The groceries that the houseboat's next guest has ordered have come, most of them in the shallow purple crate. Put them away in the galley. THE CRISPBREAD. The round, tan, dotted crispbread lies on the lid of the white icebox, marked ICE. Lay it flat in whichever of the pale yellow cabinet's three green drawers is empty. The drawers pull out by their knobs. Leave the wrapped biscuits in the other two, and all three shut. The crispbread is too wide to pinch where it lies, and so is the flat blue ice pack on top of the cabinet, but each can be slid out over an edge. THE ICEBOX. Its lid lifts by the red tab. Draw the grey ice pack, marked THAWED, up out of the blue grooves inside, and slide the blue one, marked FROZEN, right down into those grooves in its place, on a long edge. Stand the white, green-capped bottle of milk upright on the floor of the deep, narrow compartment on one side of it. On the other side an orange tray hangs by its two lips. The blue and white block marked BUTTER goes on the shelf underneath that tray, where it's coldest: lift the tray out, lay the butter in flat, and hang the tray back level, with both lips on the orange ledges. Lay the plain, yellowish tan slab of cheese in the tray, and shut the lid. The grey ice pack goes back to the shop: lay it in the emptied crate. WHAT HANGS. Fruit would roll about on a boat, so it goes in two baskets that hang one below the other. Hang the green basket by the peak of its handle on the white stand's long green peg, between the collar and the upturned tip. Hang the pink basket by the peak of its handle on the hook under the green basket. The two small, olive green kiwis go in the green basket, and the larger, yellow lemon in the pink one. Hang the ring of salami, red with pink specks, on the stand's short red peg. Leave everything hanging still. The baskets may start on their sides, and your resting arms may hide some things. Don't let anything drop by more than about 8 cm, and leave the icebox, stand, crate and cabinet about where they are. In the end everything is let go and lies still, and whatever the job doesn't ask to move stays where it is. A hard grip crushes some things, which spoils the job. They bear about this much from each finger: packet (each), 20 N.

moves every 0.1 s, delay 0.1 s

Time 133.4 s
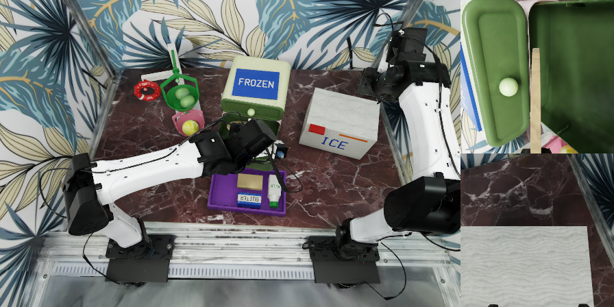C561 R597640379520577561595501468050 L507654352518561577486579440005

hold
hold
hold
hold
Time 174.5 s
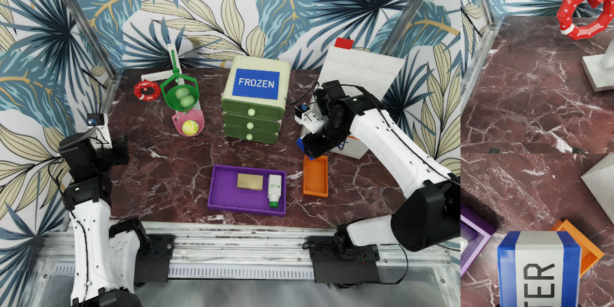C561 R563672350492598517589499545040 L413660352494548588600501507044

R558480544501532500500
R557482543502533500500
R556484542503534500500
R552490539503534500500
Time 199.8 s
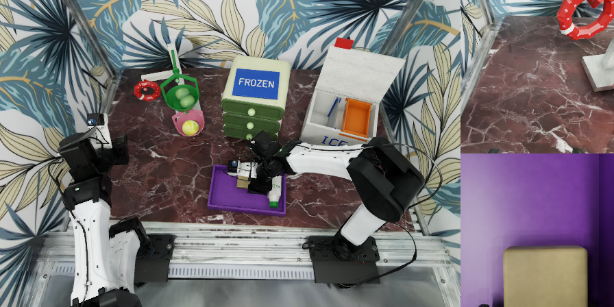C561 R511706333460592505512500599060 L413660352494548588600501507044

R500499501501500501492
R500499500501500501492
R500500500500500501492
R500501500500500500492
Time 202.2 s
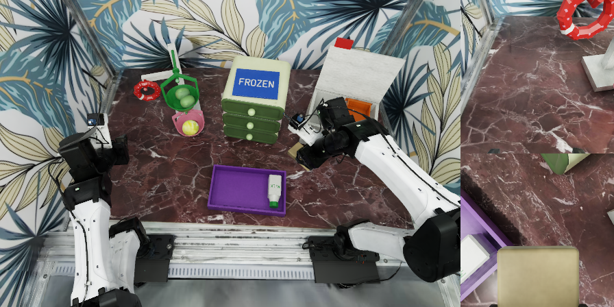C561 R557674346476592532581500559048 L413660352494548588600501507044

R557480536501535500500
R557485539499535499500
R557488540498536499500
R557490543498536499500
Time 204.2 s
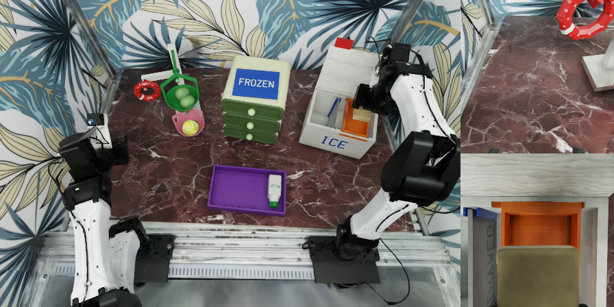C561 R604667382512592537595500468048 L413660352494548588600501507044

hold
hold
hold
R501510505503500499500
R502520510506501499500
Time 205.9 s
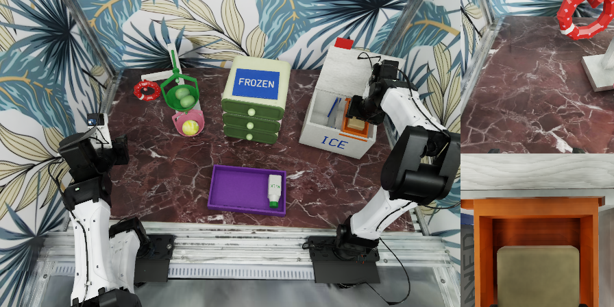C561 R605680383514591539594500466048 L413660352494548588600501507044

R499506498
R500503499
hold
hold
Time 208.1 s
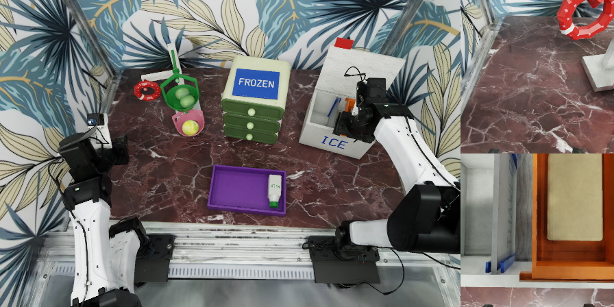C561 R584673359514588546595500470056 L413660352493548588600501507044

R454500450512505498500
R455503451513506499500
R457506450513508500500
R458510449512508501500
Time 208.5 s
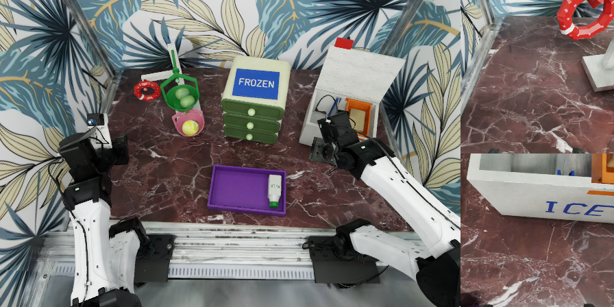C561 R564675342511582557597503477056 L413660352493548588600501507044

R458511450512509501500
R457514451512507501500
R457517452512507501500
R462519456511505500500
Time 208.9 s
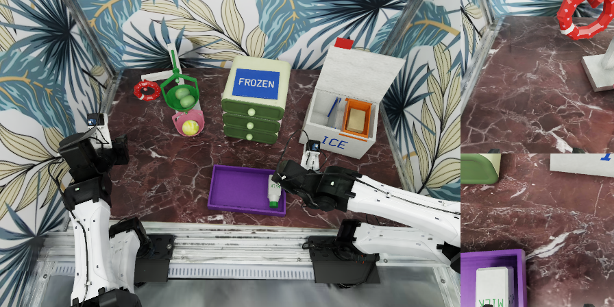C561 R542681324505577563599506485056 L413660352493548588600501507044

R465517460511504500500
R471508470510503501500
R473502478509501501500
R481498486507500501500
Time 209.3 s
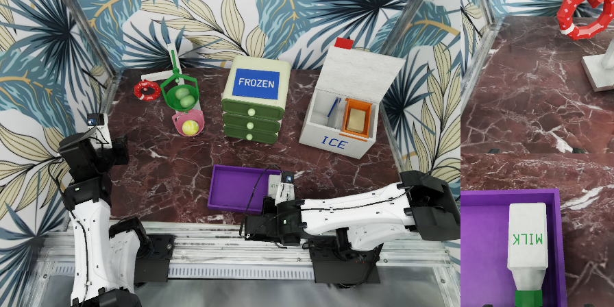C561 R532689312507574567599502487056 L413660352493548588600501507044

R488496491506499499500
R494494496505499498500
R498492500505499498500
R501491501505499497500
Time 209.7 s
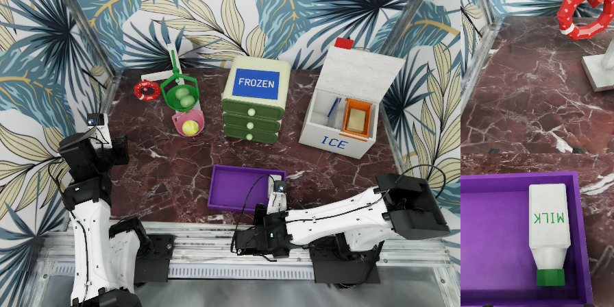C561 R527691308506573568599504487056 L413660352493548588600501507044

R501491502505499497500
R501491502504499497500
R502491502504498496500
R502493502504498497500
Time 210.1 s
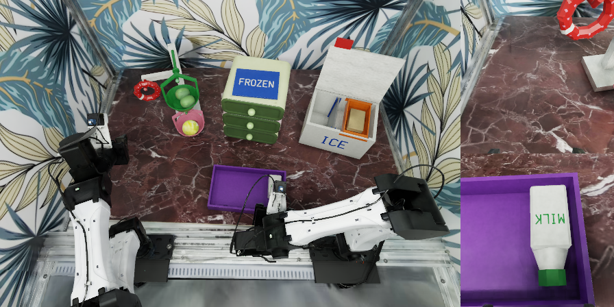C561 R527690309506572569599504487056 L413660352493548588600501507044

R503496501503499497500
R502498501
hold
hold
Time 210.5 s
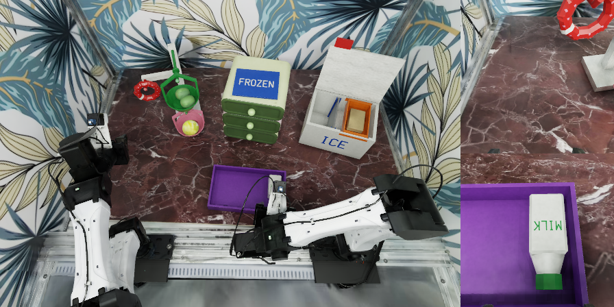C561 R527688309507570571599502488056 L413660352493548588600501507044

hold
hold
R496503515500497501500
R493506531500493501500
R499508545500494501500
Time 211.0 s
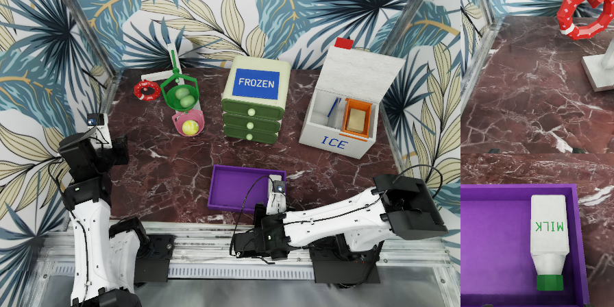C561 R527689312507570571599501489056 L413660352493548588600501507044

R504508550501496502500
R502512535501497502500
R499518521501498503500
R495519508501497502500
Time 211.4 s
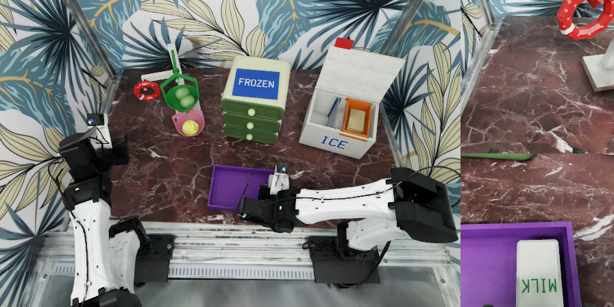C561 R531692325508570571599501487056 L413660352493548588600501507044

R494518504
R491514503
R489511504
R491514503
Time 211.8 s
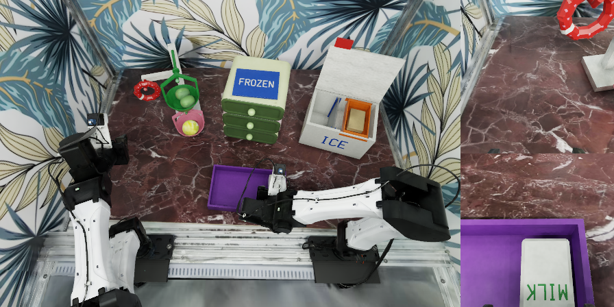C561 R530697325507569572599501489056 L413660352493548588600501507044

R492518503
R496519503
R499523500498500502500
R500518499497500502500
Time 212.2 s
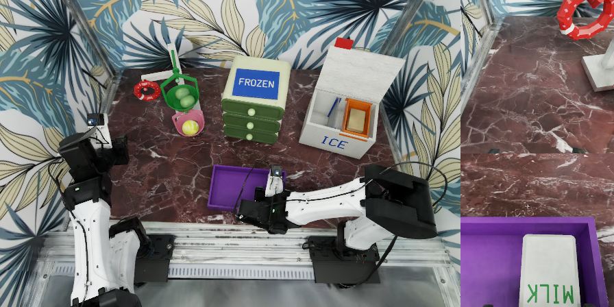C561 R529701326509568573599499489056 L413660352493548588600501507044

R499512499497500502500
R499508499497500503500
R499508499497500502500
R500508499497500502500
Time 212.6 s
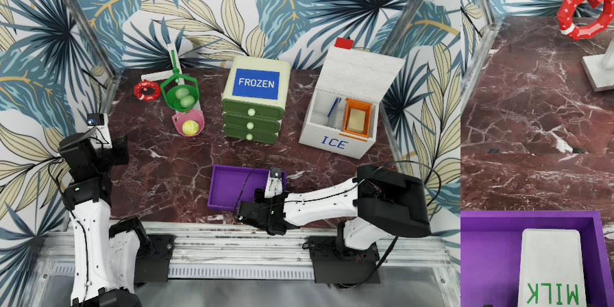C561 R529702326508568573599500489056 L413660352493548588600501507044

R500508499497500502500
R500506498497499502500
R500504499
hold
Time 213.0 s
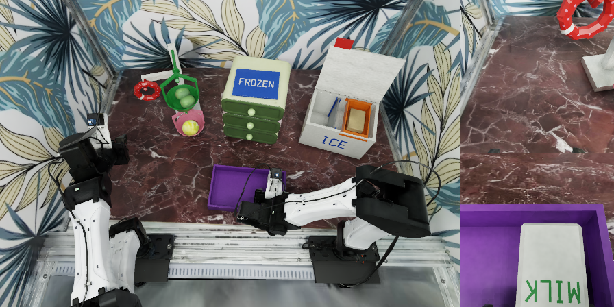C561 R529704325507569572599501489056 L413660352493548588600501507044

hold
hold
hold
R501499500501500500492
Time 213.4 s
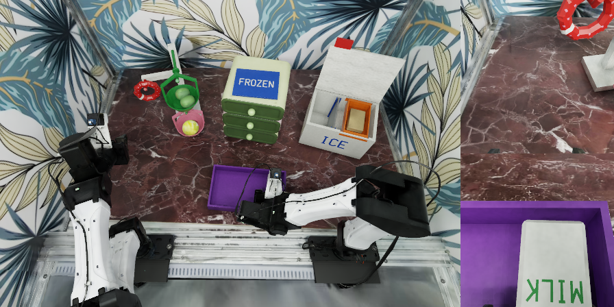C561 R528704325506570571599501490056 L413660352493548588600501507044

R501499500501501500492
R500498500501501500484
R499498501501501501484
R498498501501501501484
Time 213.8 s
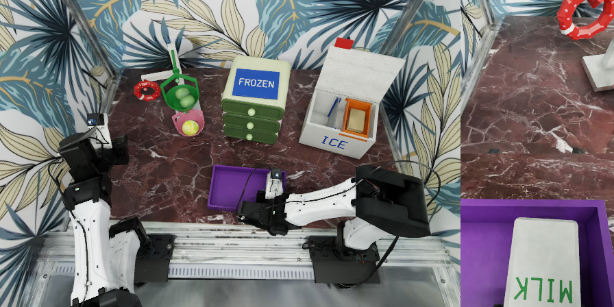C561 R529704325507570571600500490041 L413660352493548588600501507044

R498498501501501501484
R498498501501500501492
R498498501501501501492
R505488500500501497492
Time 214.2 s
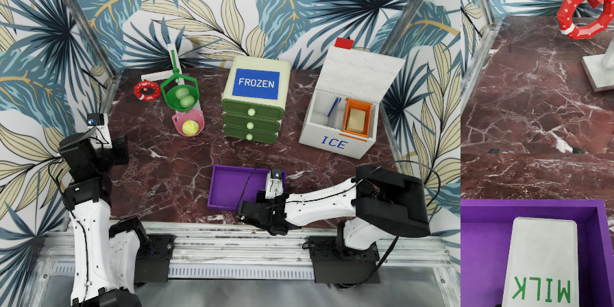C561 R529704325507570571599500490041 L413660352493548588600501507044

R511477498499500494490
R510461497497500495490
R507449496495501497490
R503452495489504502490
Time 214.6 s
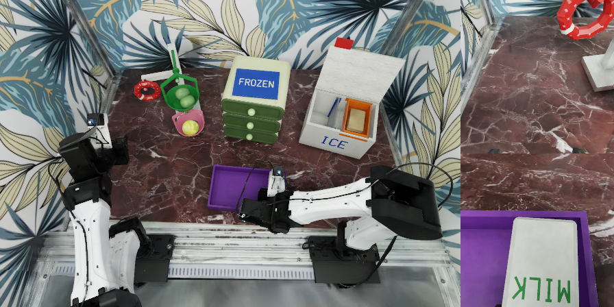C561 R530695325508571570599500489041 L413660352493548588600501507044

R503460493483506505490
R505472493477509509490
R504479491474510511490
R501485491472510514490
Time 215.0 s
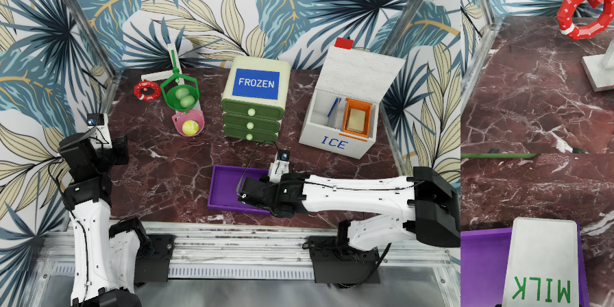C561 R529682325505582557597509479041 L413660352493548588600501507044

R497488490471510516490
R495492490470510517490
R493493490471510518490
R491493490471510519490
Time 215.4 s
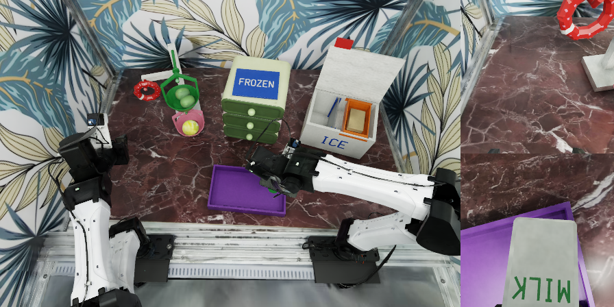C561 R530679326498594533591516461041 L413660352493548588600501507044

R490493491471510520490
R489493492471510521490
R488493492471510521490
R487494492471509521490
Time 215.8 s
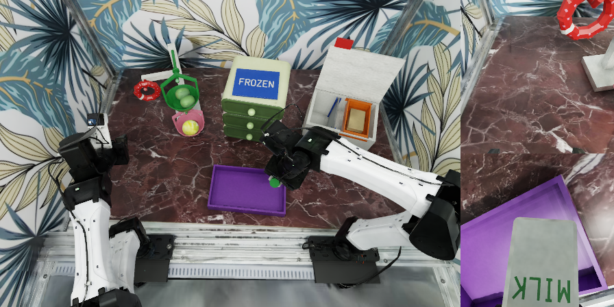C561 R531678326485598513581520444041 L413660352493548588600501507044

R486493493471509521490
R486493495472509522490
R485494496473508522490
R485497496474508523490
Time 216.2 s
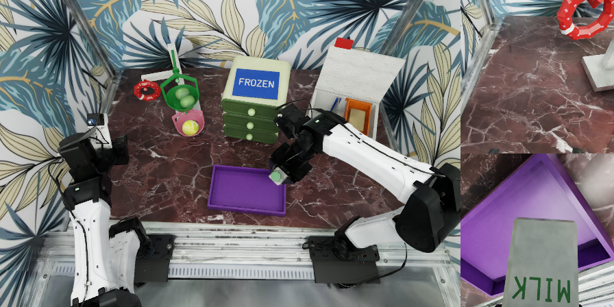C561 R531679327467594489565514426041 L413660352493548588600501507044

R485499497474508524490
R487504497475509523490
R489509496476508522490
R492511493480506517490
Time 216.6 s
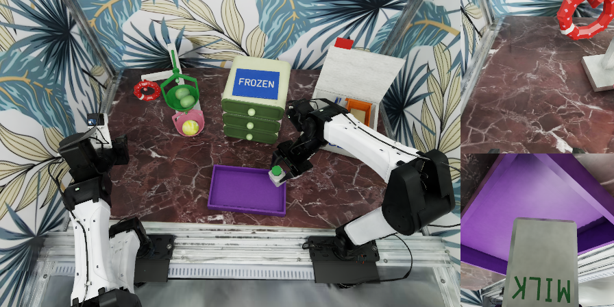C561 R531682329450583475553506415041 L413660352493548588600501507044

R494511493484504514490
R493504494490502511490
R492499495494500510490
R491496494496499508490
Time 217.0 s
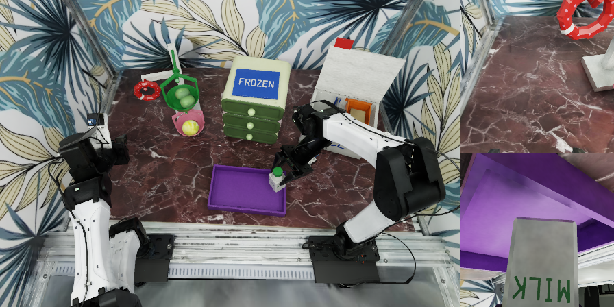C561 R531686329444577469548500412041 L413660352493548588600501507044

R492496494496499508490
R493497494496499507490
R493497494496499507490
R494498494496499506490
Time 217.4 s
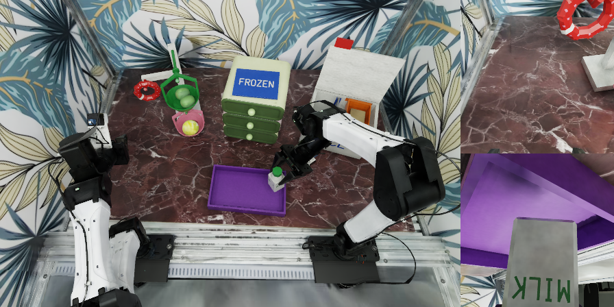C561 R530685328442575469548501413041 L413660352493548588600501507044

R496498496497499504490
R497498497498500503490
R499498498
hold
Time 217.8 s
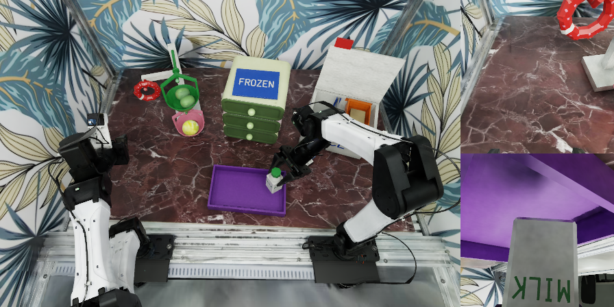C561 R529685327439572466549501413041 L413660352493548588600501507044

hold
hold
hold
R499511504504500502490
R497521507509500505490
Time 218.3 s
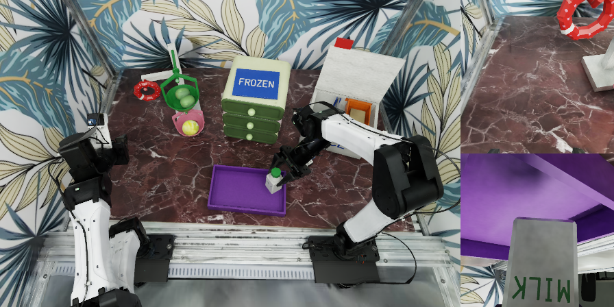C561 R529685327439572466549501413041 L413660352493548588600501507044

R497525506508500505490
R497522507508500505490
R497516508506500503490
R498514506503500502490
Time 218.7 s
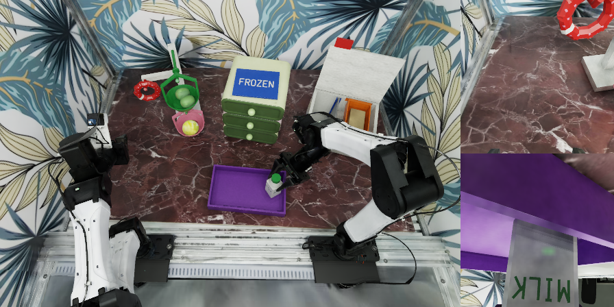C561 R530693326437571469548505413041 L413660352493548588600501507044

R498510504
R498506504
R498502504
R498502504
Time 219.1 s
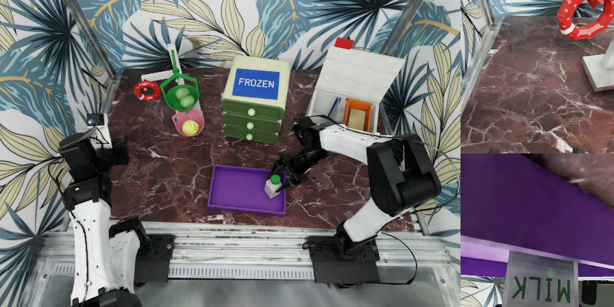C561 R529695326437571469548505413041 L413660352493548588600501507044

R498502503
R498502503
R499502503
R499502502
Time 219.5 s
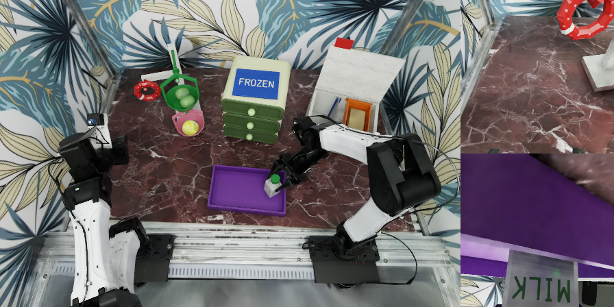C561 R529695327436571470548507413041 L413660352493548588600501507044

hold
hold
hold
R501502501
R501501501
R501501501
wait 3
R501501501501499499514
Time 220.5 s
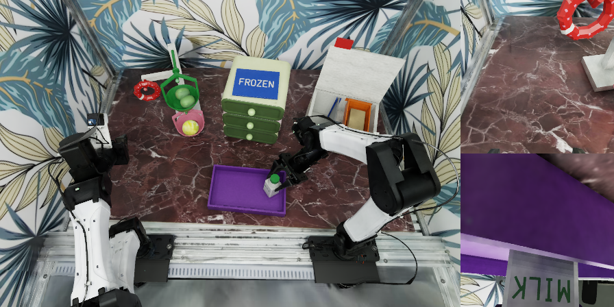C561 R529695327436570470548507413041 L413660352493548588600501507044

R501501501501499499514
R501501501501500499511
hold
R500498500
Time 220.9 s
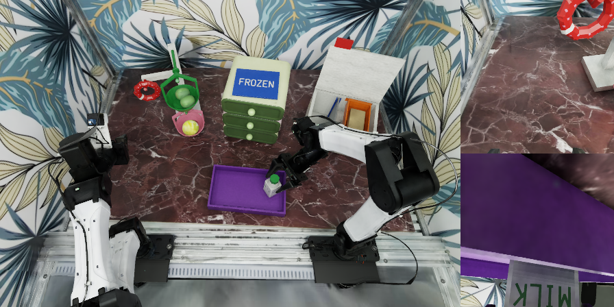C561 R529696327436571470549507413053 L413660352493548588600501507044

R500498499
R509490496498498499500
R517483493496497498500
R528467497497495497500
